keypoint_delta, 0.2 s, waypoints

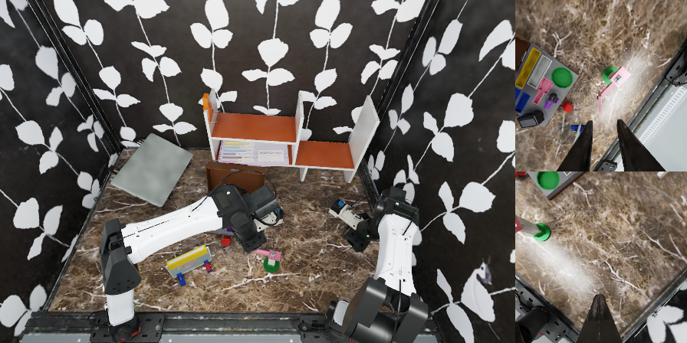R 281 729 358, -29 91 29, 71 0 71, 0. L 1 714 330, 22 97 9, 49 -3 -87, 34. Camera 882, 1 76 65, 100 -2 0

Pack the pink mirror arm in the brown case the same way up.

R500500500500500500500500500 L501511500483505505485502496
